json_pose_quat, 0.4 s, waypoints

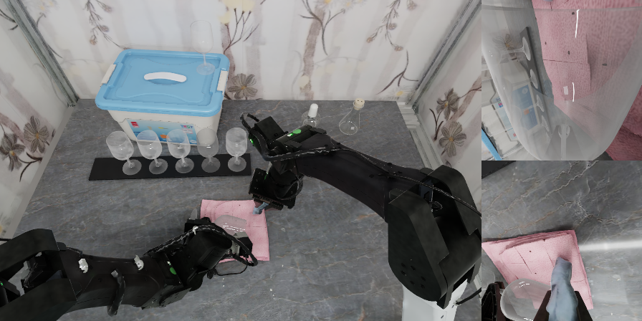R 323 -44 68, 0 24 -97, -24 -94 -24, 21. L 289 94 38, 83 -5 -56, -55 12 -82, 7. Camera -6 -2 712, 58 2 -81, 2 -100 -1
{"right": {"position": [0.323, -0.044, 0.068], "rotation": [0.122, -0.985, 0.118, 0.015], "gripper": 0.021}, "left": {"position": [0.289, 0.094, 0.038], "rotation": [0.337, -0.579, 0.667, -0.326], "gripper": 0.007}}

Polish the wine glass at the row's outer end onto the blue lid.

{"right": {"position": [0.313, -0.050, 0.053], "rotation": [0.100, -0.987, 0.116, 0.049], "gripper": 0.000}, "left": {"position": [0.337, 0.116, 0.017], "rotation": [0.369, -0.619, 0.641, -0.266], "gripper": 0.000}}
